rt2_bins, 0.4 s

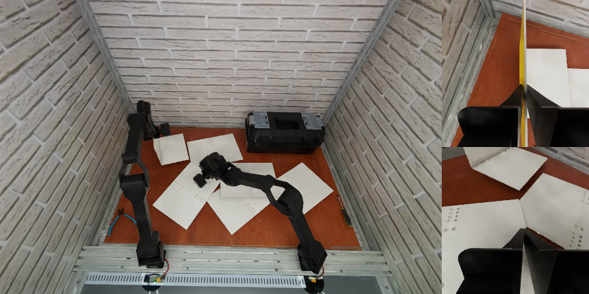R 402 139 57, 54 56 -63, 74 -67 4, 0. L 520 400 167, 44 13 -89, 30 -95 1, 2. Camera -122 52 890, 63 0 -78, 1 -100 1

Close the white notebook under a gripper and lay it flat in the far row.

0 128 128 128 128 128 128 255 136 159 127 134 122 109 255
